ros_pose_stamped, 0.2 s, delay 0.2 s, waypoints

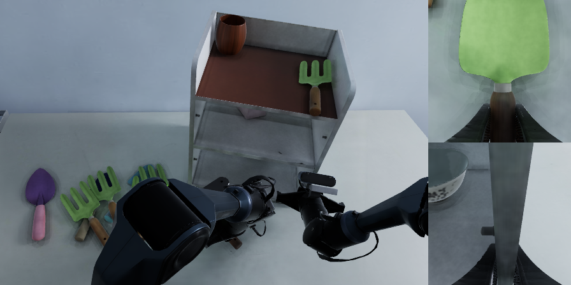R 364 -161 68, 87 -23 -43, -25 -97 1, 11. L 271 66 39, 28 15 -95, 57 -82 4, 20. Camera -111 182 728, 70 -12 -71, -9 -99 8
right_pose: {position: {x: 0.3638, y: -0.1611, z: 0.0680}, orientation: {x: 0.840, y: -0.107, z: 0.527, w: 0.071}}
right_gripper: {position: 0.0109}
left_pose: {position: {x: 0.2709, y: 0.0655, z: 0.0386}, orientation: {x: -0.940, y: -0.300, z: -0.160, w: 0.027}}
left_gripper: {position: 0.0200}

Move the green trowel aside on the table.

right_pose: {position: {x: 0.3645, y: -0.1603, z: 0.0688}, orientation: {x: 0.840, y: -0.104, z: 0.528, w: 0.071}}
right_gripper: {position: 0.0000}
left_pose: {position: {x: 0.2700, y: 0.0648, z: 0.0203}, orientation: {x: -0.940, y: -0.298, z: -0.163, w: 0.032}}
left_gripper: {position: 0.0347}
